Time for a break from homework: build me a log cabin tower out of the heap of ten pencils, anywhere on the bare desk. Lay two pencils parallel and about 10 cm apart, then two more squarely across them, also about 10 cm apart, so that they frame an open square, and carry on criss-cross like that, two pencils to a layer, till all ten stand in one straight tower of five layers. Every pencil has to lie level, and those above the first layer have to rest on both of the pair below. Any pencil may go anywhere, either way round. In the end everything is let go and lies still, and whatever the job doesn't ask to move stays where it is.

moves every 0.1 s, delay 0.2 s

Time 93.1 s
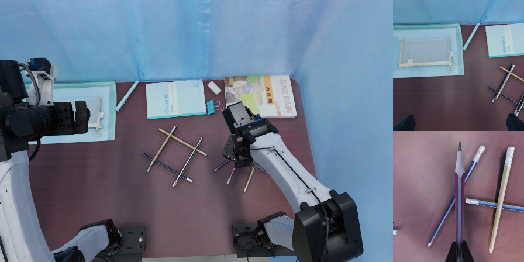C569 R529701304501600506595501469006 L425640314501586550600497504095

R437494495498444501496
R438494495498443501496
R436495496498442501496
R435496495498441501496
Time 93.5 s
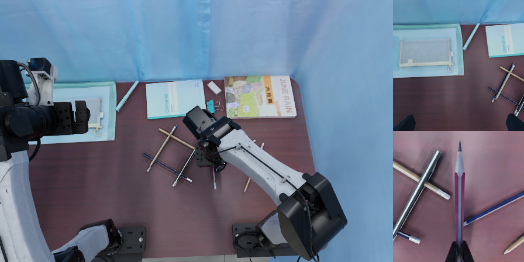C569 R506701302500600503595499530006 L425640314501586550600497504095

R436498494498445501496
R438499493498449501496
R450504493498460501496
R461508493498469501496
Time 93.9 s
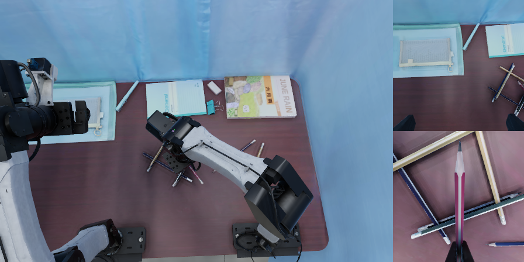C569 R489702301500600502571499571006 L425640314501586550600497504095

R479511494498480500496
R488512496499488501496
R491506498499493503496
R492501498500496503496
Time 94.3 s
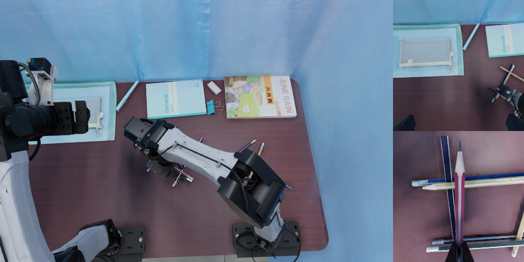C569 R481706300502600500552499585006 L425640314501586550600497504095

R494501497499496503496
R495501496499497502496
R495501496499497502496
R496501495499497502496
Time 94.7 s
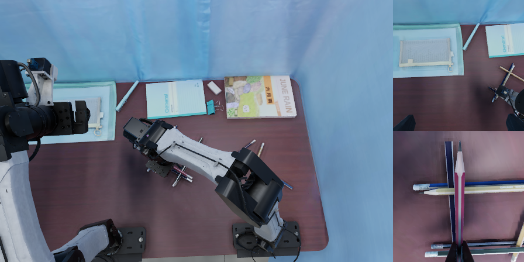C569 R480706301501600501551499586006 L425640314501586550600497504095

R496501495499497502496
R496501495499497502496
R496500495499498501496
R496500495499498501496
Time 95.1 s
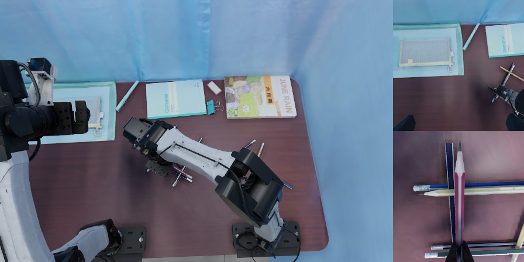C569 R480706301500600501551499586006 L425640314501586550600497504095

R497500495499498501496
R496500495498498502496
R496500495498498502496
R496500495499498501496
R497500495499498501496
R497500495499498501496
R496500495499498501496
R496500495498498502496
R496500495498498502496
R496500495499498501496
R497500495499498501496
R497500495499498501496
R496500495499498501496
R496500495498498501496
R496500495498498502496
R497503495499497502496
R497506495499497502496
R497508495499497501496
R496509496499498501496
R495510496499498502496
R496510496499497502496
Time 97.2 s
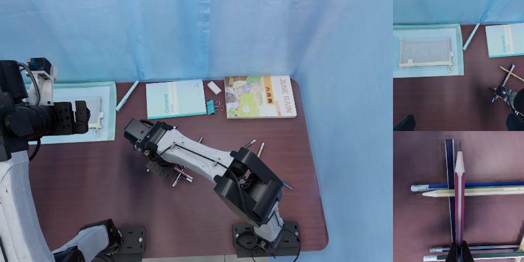C569 R480708301501600501551499586006 L425640314501586550600497504095

R497507495499497502496
R496503496499498502496
R496501496499498502496
R496501496
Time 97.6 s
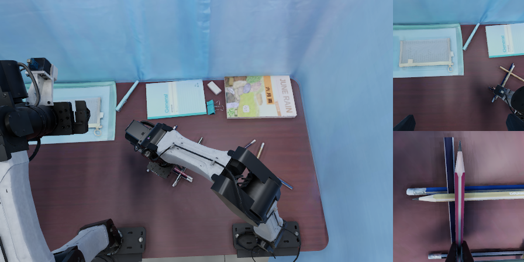C569 R480710301501600501551499586006 L425640314501586550600497504095

R496501496
R496501496
R496501496
R496501496
R496501496
R497501496
R497501496
R497501496
R497501496
R497501496
R497501496
R498501496
R499501497
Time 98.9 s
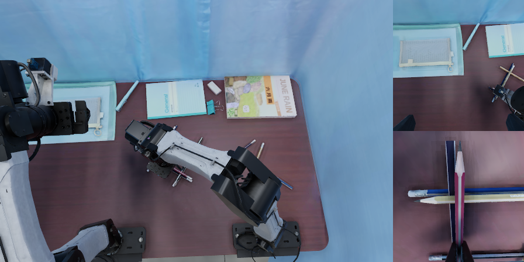C569 R479711300499600500550500587006 L425640314501586550600497504095

R500500498
hold
hold
R500500499500500500514
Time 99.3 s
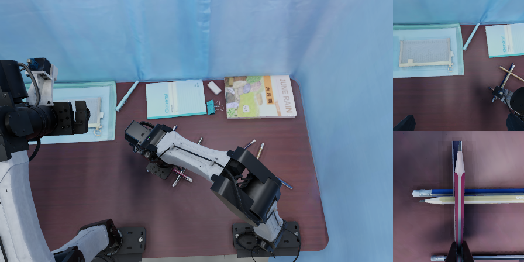C569 R479711300499600500549501587006 L425640314501586550600497504095

R500500499500500500514
R500500499500500500511
hold
hold
hold
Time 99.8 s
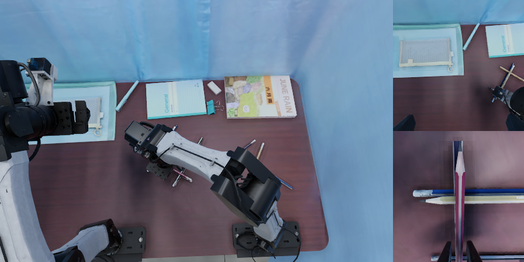C569 R479711300499600500549501587018 L425640314501586550600497504095

R500492500
R500484500
R501471500
R501459501
R518461501501509502500
R538466499502518502500
R562474497502532502500
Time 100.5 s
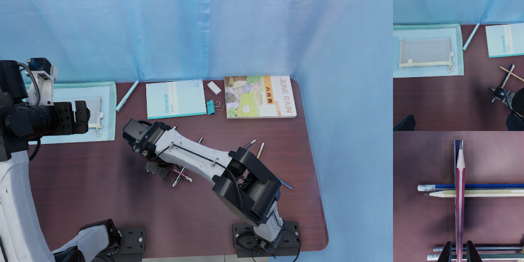C569 R479706300500600499549501587018 L425640314501586550600497504095

R577482498502544501500
R578487500503551501500
R573490501504555502500
R568492502505556502500
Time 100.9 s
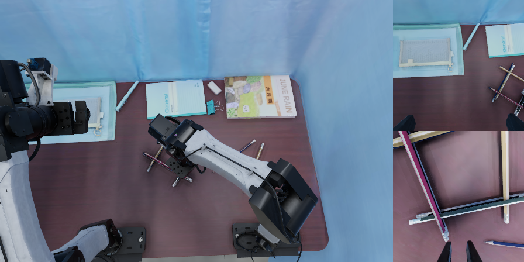C569 R502701298500600499577501564018 L425640314501586550600497504095

R568495503506557502500
R569497503506556501500
R572499503506554500500
R566502503506546499500
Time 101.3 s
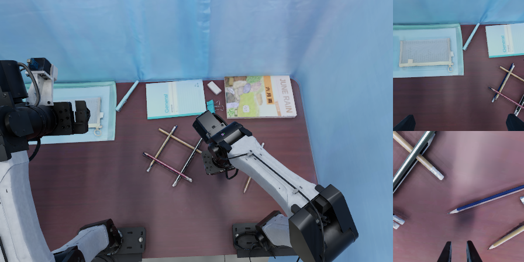C569 R524701297498600501599501512018 L425640314501586550600497504095

R560505503505539498500
R543511503505526498500
R530516504505518498500
R517516506505509498500
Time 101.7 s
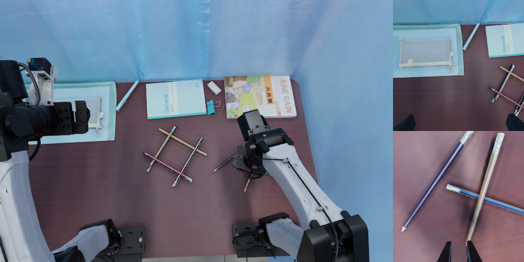C569 R543704297499600502594501467018 L425640314501586550600497504095

R509513508506505498500
R506505510506503498500
R505502509504503498500
R506499507503503497500
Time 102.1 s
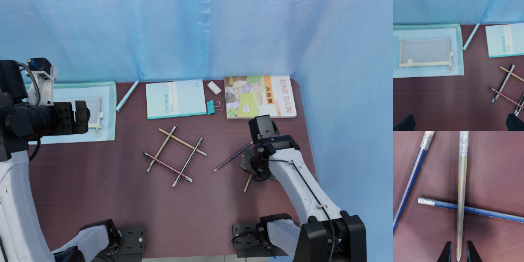C569 R546709296499600504592502462018 L425640314501586550600497504095

R506498505503503497500
R506497505503503497500
R506497504502503497500
R506497504502503497500
